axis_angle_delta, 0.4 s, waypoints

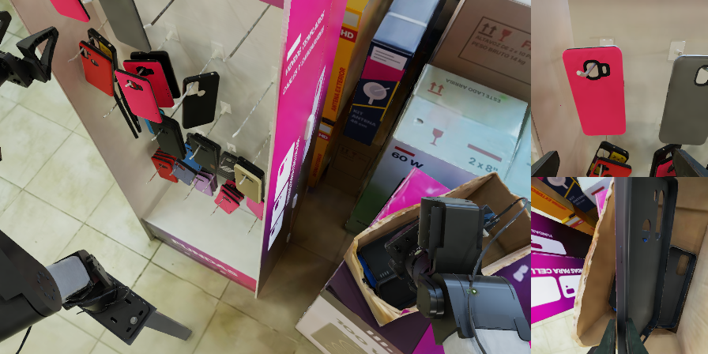R 346 -140 177, 50 11 -86, -28 -92 -28, 9. L 276 556 341, 99 16 -2, 16 -99 1, 91. Camera 65 -33 809, 37 24 -90, 54 -84 0

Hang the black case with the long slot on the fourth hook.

right position: -1.0 -0.4 3.6; rotation: -0.10 -0.88 0.46 13.8; gripper: 0.5
left position: -1.5 -7.0 0.2; rotation: 0.02 -0.02 -1.00 10.8; gripper: 9.2
